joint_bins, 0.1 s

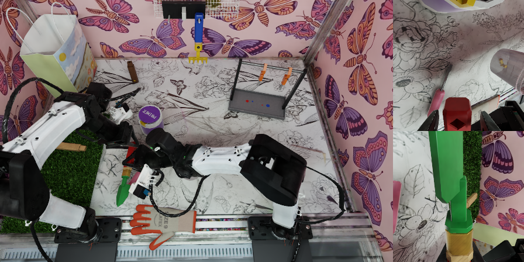R joints 63 110 61 17 -20 -99, 185 179 115, 5 88 -48, 9 47 88, 20. L joints -11 89 64 -64 27 -5, 247 177 124, -7 -47 -88, -8 -88 47, 43. Camera -93 -21 849, 47 -2 -88, -2 -100 2

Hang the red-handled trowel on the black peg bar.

128 128 128 128 128 128 0 128 128 128 128 128 128 118
